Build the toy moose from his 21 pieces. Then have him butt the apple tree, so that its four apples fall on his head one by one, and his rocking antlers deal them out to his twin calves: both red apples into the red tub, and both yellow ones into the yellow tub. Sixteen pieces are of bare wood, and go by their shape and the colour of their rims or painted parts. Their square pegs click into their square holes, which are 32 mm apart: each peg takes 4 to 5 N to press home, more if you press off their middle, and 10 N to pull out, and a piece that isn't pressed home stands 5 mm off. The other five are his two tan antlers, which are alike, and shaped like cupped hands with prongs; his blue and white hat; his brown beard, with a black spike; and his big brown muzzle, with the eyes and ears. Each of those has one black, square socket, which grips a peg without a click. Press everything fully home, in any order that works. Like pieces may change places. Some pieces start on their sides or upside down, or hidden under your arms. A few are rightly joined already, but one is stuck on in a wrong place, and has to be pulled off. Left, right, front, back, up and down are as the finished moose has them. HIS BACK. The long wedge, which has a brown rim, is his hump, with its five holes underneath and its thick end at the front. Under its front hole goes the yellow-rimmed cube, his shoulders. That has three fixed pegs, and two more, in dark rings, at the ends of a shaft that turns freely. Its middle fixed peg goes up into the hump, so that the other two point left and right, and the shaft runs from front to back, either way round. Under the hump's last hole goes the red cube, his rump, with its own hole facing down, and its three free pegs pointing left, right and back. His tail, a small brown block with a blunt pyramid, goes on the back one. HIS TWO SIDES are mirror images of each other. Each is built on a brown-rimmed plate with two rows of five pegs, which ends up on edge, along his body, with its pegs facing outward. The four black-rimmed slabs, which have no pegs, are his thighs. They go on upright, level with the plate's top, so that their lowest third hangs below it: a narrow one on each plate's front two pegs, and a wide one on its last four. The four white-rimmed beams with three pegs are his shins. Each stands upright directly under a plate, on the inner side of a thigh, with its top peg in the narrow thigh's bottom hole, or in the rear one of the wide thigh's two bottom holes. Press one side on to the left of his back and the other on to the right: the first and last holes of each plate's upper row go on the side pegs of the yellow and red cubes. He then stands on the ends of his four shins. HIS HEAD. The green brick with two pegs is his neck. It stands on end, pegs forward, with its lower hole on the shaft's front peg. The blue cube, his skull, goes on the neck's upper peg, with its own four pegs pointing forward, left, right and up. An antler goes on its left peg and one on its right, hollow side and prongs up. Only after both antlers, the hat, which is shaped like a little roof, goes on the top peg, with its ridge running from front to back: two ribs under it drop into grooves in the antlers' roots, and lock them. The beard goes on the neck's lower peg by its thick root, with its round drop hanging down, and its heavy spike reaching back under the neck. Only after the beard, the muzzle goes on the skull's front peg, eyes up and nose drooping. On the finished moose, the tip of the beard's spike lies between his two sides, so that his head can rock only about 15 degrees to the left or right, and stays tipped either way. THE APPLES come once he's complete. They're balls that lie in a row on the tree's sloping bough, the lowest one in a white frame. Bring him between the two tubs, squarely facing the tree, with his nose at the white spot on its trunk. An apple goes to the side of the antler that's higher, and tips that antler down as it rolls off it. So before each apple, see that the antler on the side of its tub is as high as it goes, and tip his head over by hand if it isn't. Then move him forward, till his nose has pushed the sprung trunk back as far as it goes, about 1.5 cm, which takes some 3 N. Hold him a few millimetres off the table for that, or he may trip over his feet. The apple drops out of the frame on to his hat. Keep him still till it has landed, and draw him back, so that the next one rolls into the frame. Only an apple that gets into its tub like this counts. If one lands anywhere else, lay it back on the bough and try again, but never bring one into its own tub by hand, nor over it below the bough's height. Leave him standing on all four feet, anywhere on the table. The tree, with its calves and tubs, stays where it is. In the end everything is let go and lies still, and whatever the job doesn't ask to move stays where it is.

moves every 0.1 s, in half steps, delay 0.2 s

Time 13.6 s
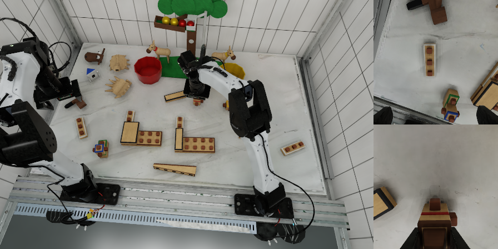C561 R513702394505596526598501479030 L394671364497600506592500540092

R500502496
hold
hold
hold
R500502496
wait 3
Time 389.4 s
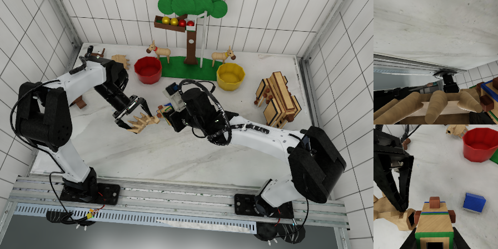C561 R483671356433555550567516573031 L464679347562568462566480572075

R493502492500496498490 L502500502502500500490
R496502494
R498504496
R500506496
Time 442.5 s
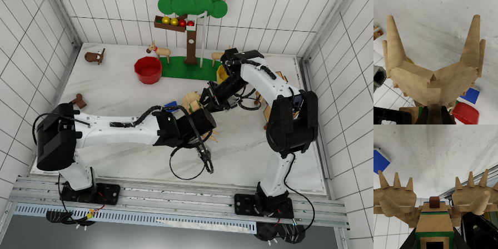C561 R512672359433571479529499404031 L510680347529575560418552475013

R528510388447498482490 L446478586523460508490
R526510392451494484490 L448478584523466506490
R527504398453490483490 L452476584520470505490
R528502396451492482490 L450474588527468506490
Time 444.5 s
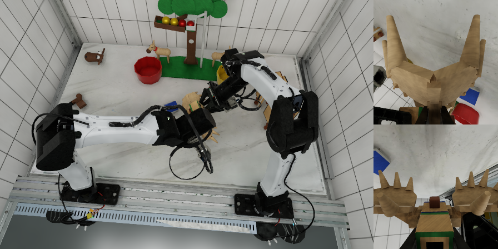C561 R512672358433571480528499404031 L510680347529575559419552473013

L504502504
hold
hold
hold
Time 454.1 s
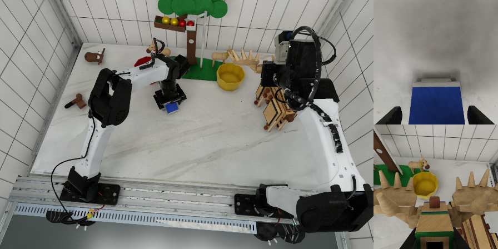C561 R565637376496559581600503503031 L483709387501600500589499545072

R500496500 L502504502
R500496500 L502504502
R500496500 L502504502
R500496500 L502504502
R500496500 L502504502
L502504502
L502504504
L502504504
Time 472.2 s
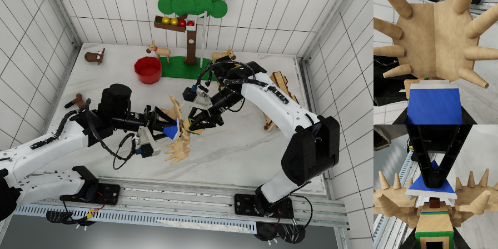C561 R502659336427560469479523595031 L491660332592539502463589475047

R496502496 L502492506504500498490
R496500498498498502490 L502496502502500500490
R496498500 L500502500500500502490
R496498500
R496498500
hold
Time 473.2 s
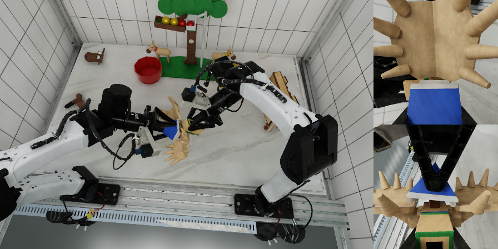C561 R502659336427560467478524594031 L491660332592539501462589474047

L500496502
L500496502
L500496502
L500496504
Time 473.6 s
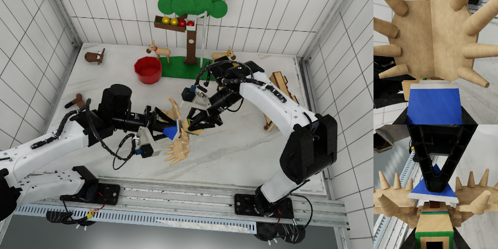C561 R502659336427559467477524594031 L491661332592540501462589474047

L500496502
L502496502
R495500492500498502490 L503488510506498498490
R491500483498496502490 L503480518510494495490
R492500478495498492490 L505480518510494495490
R498500476493500480490 L505482516510496495490
R496498476494502474490 L505480516510496495490
R496496478494504470490 L507478518512496493490
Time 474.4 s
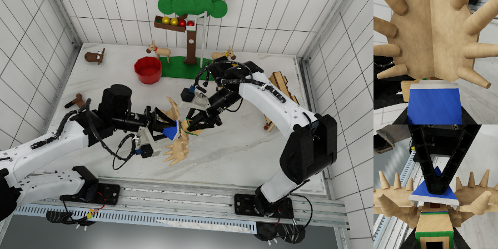C561 R501659336428561467477524594031 L490661332591540501461588474047

R496496478494506470490 L507478518512496493490
R496496478494506470490 L507478518512496493490
R489490487496506476490 L507482514510496495490
R483484493501506484490 L507484512508498495490
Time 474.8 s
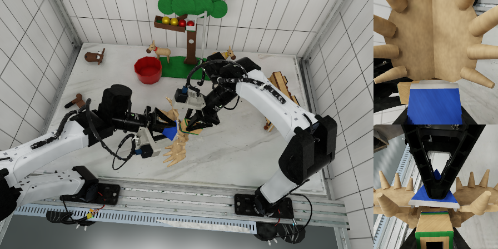C561 R500657335436571470482524595031 L491661332592540501461588474047

R472474500502504500490 L506492506504500498490
R460462505505504514490 L506502500500502500490
R450450504506500528490 L506506498
R438436505509496537490 L508510497498502502490
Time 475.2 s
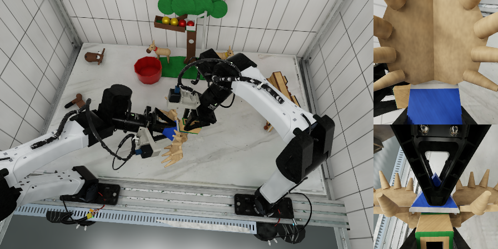C561 R499656335442576472486525596031 L491661332592540501462588474047

R438432505511492545490 L508512497498502500490
R436426503512490553490 L508514495498500498490
R430420503512492551490 L508514493498500500490
R424416502512492551490 L508516493498500504490
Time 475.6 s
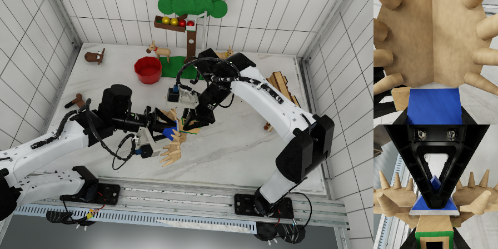C561 R499656335442576472488526596031 L491661332592540501462589474047

R420414504516488551490 L508514493498502506490
R416412504520482551490 L510514495497506508490
R422414504520480553490 L508514495496506504490
R426422503520478555490 L508512495498506500490
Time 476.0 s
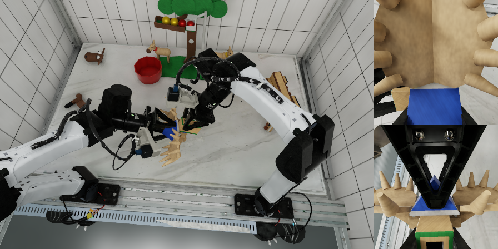C561 R499655335442577472490527596031 L491660332592540501462589474047

R424424502518482557490 L507518491
R422422500516484557490 L507518489498504502490
R444448502511490541490 L506512494498502500490
R464474505508494525490 L504506498500500498490
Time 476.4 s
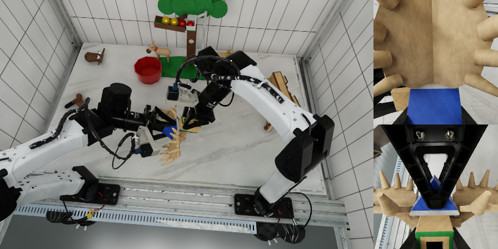C561 R499655335442577473489526596031 L491660332592540501462589474047

R482492503505498512490 L502502500502500498490
R500508502502502500490 L502500504502498498490
R498508502 L502504504
R498508502 L504502504
R498508502 L502504502
R498508500 L502504502
R498506500 L502504502
R498506502 L502502502
R498506500 L504502502
R498506500 L502502502
R498506500 L502502502
R498506502 L502502502
R498506500 L502502502
L504500502
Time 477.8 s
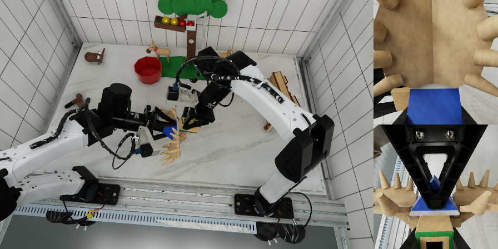C561 R499655335442577473489526596031 L491660332592540501462589474047

L504498502
L504498502
L504498502
L504496502
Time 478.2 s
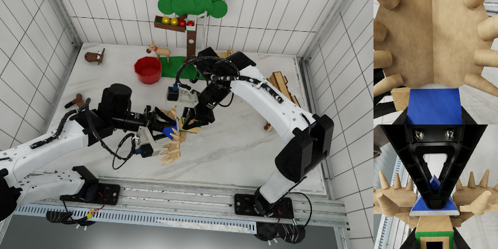C561 R498655335442577473489526596031 L490661332592540502461588474047

L504494502
L504494502
L504494502
L504494502
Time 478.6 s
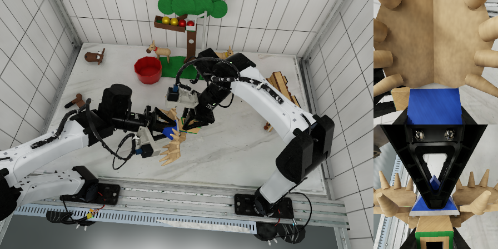C561 R498656335442577473490526596031 L490661332591541502461588474047

L504494502502500496523
L504494502502500496523
L504494502502500498521
R506500502
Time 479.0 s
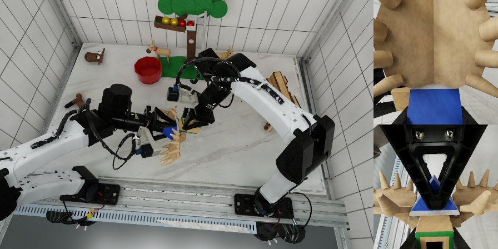C561 R497655335441576474489524596031 L491660332592539502463589475069

R510502501
R510502501
R510502501
R510502501
R510502501
R510502501
R508502499 L476494500
R506502500 L454486497
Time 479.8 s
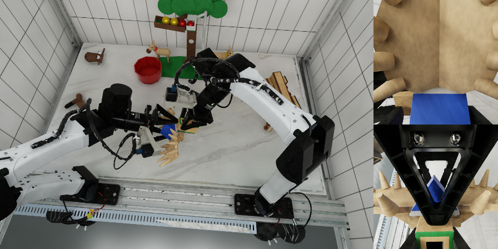C561 R497655335441576474488525596031 L491660333592539502463589475069

R506500502 L436476499498500502500
R506500502 L429466495498502500500
R517494517500506498490 L439472522489492509500
R526488532500512498490 L450484550479482516500
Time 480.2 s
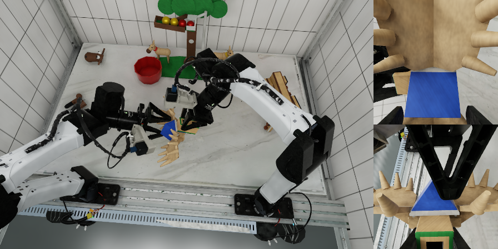C561 R497655335441576473489525596031 L483659335591541507462588472069

R546476555500522498490 L450502588468466522491
R555468566502526498490 L444516614460452529491
R559470566500528498490 L429530628456442533490
R558478558498526496490 L417532630456436535494
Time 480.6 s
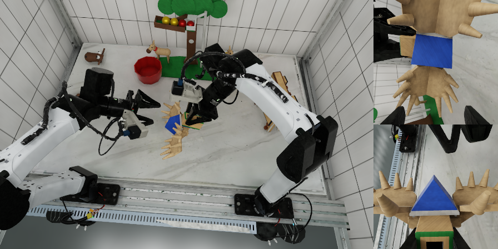C561 R503652342438576480499524597031 L475657349585551515460580454061

R547490541496520496490 L401540622454434535491
R536496531494514494490 L390544614454434535494
R519504519494508494490 L377550603452434534492
R509506511494502496490 L370554592452434534495
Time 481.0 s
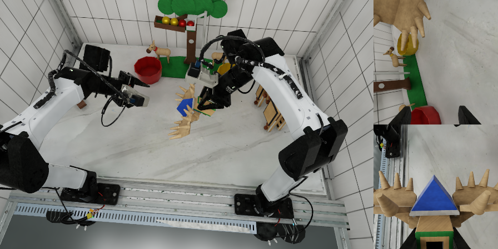C561 R512647350436576490512523597031 L463662372567569528468561427050

R504512506496500496490 L361558576452434532492
R502512506 L356558567452436532495
R501512508 L349560551452438532493
R501510508 L347560541452438530495
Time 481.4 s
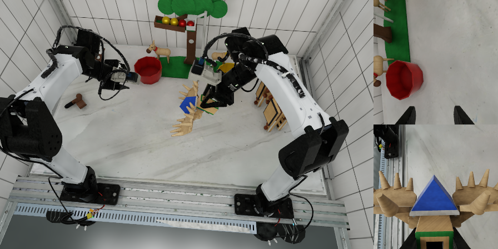C561 R513646350436576490513524596031 L440672391541586530492536407039

R501512508 L343564524450440530500
R501512508 L340564512450440530500
R501512508 L339564496450442528500
R501512508 L338564484450444528500
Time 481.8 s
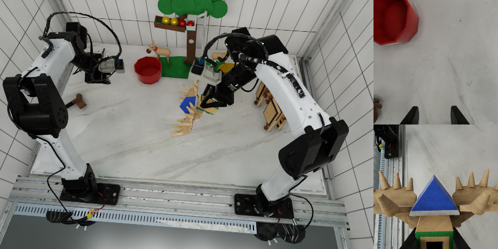C561 R513646350436576490513524596031 L415681399520596520519516403036

R501512508 L339562468450446528500
R501510508 L340562458450448526500
R502506506 L356556444450452524500
R502502504 L369552439453456521500
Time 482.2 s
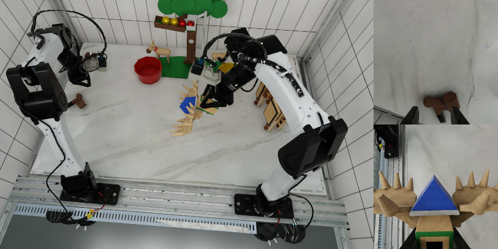C561 R513648350436576489513525596031 L393690400505600505542503409036

R504498502 L403538439459468517500
R502498504 L430526443467476512500
R502498504 L463512457476486506500
R502498504 L481504465482492501500
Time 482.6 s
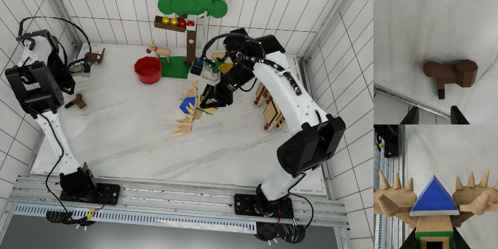C561 R513648350437576488513526596031 L375698395495599489559494420036

R502500502 L492502475486496499500
R504500502 L496502476488498499500
R504500502 L496504476488498497500
R504500502 L498506476490500497500
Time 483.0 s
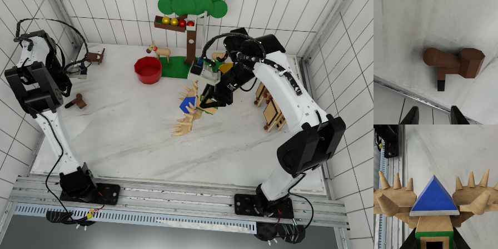C561 R512648350436576488513525596031 L373698394493599486562493421036

R502500502 L498506478490500497500
L498506478490500497500
L498506478490500497500
L498506478490500497500
L498506478490500497500
L499506480490500497500
L497506484492500497500
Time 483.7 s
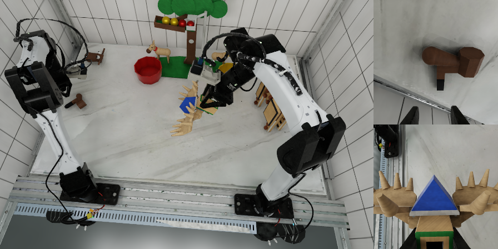C561 R513647351436576488513525596031 L373698393494598484562491422036

R502502502 L497506490
L498502496
hold
hold
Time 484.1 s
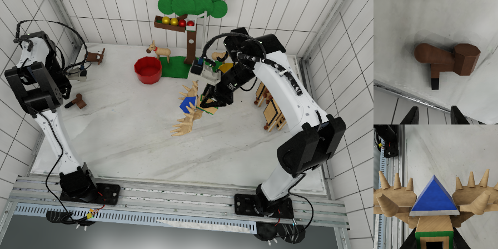C561 R513647351437577489513525596031 L373699391495598481562488423036

hold
L498516496
L495534492502502502500
L495548492
L496546494
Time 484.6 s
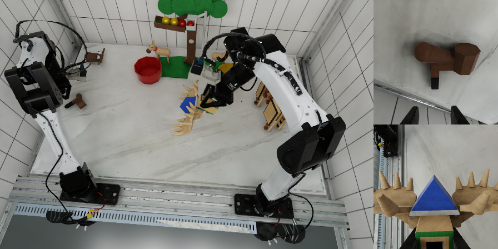C561 R513648351437577489513525596031 L373701390495598480562487423036

L491518509510502505500
L491514511510502505500
L493510509508502503500
L494510504508502503500
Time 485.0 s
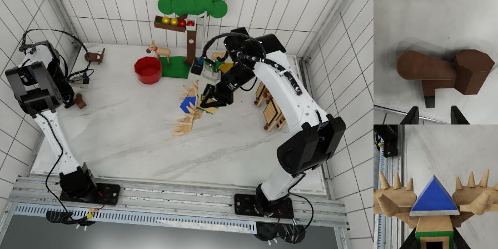C561 R513648351437577489513525596031 L373708388495598479562486423036

L496510502506502504500
L498510500506502502500
L496506504506502504500
L496502504506502504500
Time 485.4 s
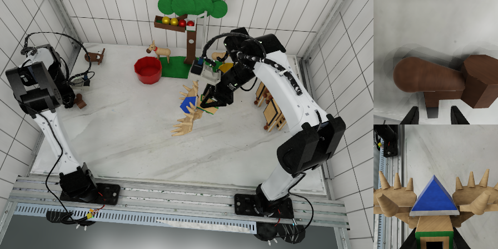C561 R513648351437577489513525596031 L372712388495598479562487422036

L496498504506500502500
L498496502
L498494502
L498494502
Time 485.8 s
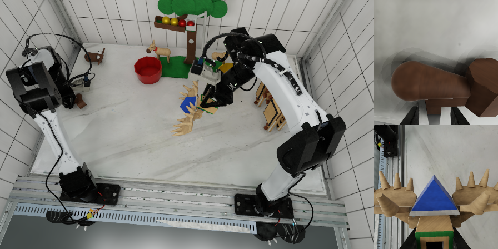C561 R513648351437577489513525596031 L372712388495598480562487422036

L498496502
L498498500502498500500
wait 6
L504498502
L504498502
L504498502
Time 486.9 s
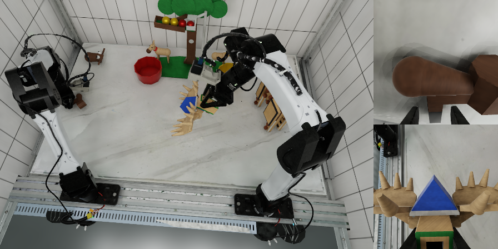C561 R513648351437577489513525596031 L371712388495598480562488423036

L504498502
L504498502
L504498502
L504498502
L504498502
L504498502
L504498502
L504498502
L504498502
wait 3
L502498500500500500465
L502498500500500500465
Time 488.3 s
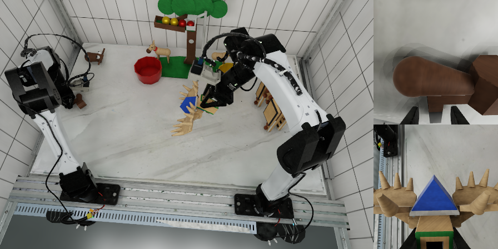C561 R513648351437577489513525596031 L371712388494598480562488423036

L500498500500500500487
L498496500502500500490
L500496500500500500490
L500496500500500500490
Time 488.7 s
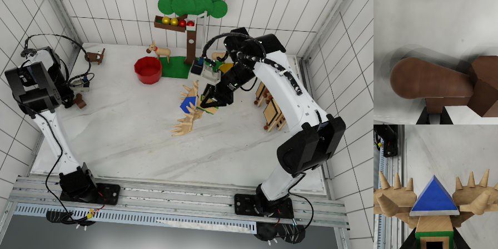C561 R513648351437577489513525596031 L371713388495598480562488423011

hold
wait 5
R493520517502510494490 L500472500
R486540531503518486490 L500448500
R472570560509538479490 L516428505502494498490
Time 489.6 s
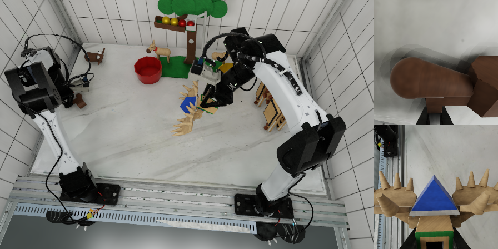C561 R513648352438578490515524596031 L371712387495598480562487423011

R460592579514554475490 L535416509506488496490
R449598598522574478490 L575428507507474489490
R442584617531588486490 L609442506507462481490
R439558623540598501490 L634458500504452476490
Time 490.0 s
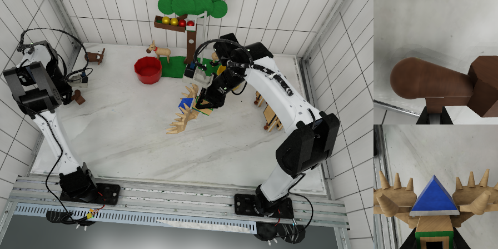C561 R508661357447585501533519592031 L375704389498598481566487426011

R437534623545602515490 L644470491498446472490
R440514611546602531490 L645474483492440469490
R443496600547602543490 L643470483490438469490
R450478584546598555490 L643464478486436469490
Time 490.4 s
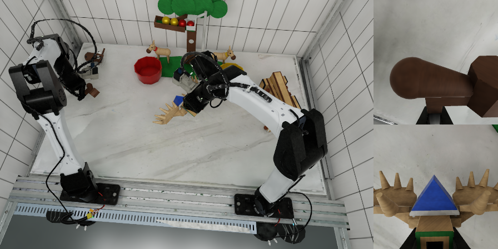C561 R500674367458585532568506573031 L396698389512598483578480441011

R453462572547596565490 L642460472482436469490
R462448557546590575490 L640456466478436470490
R467438547546586581490 L637454460472436470490
R478430534545582589490 L635452454466438470490
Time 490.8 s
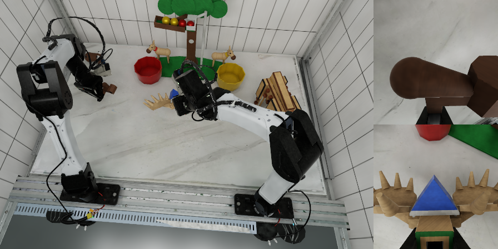C561 R493678373463571560590512541031 L418694386530594482588465467011

R486420523543580593490 L633450450462438471490
R499418510541574599490 L630448442456440471490
R506416500540570603490 L628446437450440472490
R518420493535564600490 L621442431444442474490
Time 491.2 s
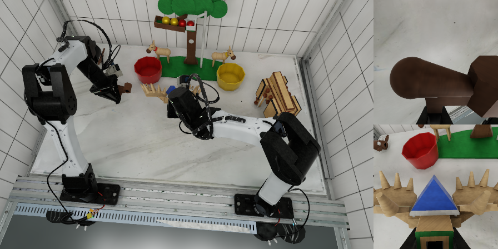C561 R489677373467550580591538514031 L439687378547585478587451498011

R521418490531558596490 L617440427440444476490
R523422492528546582490 L607440426438448478490
R526434494523538568490 L599440427436452481490
R524446496520528549490 L584448440443460484490
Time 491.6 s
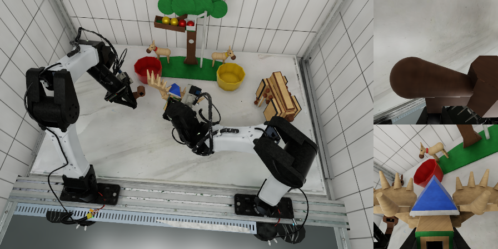C561 R489673370473530591574568499031 L457680367562573471578447532011

R520454499517520535490 L573458455451466488490
R516460499514514525490 L559472478465476491490
R516468497511512519490 L552484494477484494490
R514472497509510517490 L545494509488490495490
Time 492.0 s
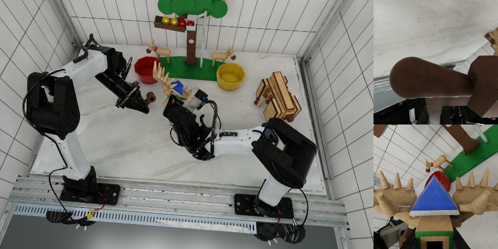C561 R490669370477523595563578497031 L469674358570561464568455558011

R514474497509510515490 L543500515494492494490
R512474495509508513490 L531500518498494494490
R512474495509508513490 L521500516500496496490
R512474495509508513490 L511500515
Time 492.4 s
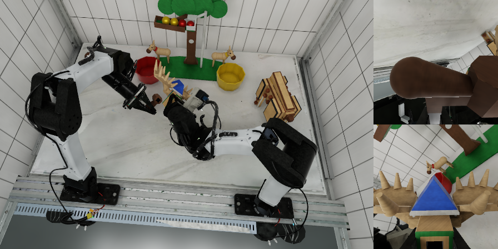C561 R490669370477522595562578497031 L474674358572560464566457561011

R512474495509508513490 L509502513
R512474495509508513490 L509500513
R512474495509508513490 L509502511
R510474497509508511490 L509502511
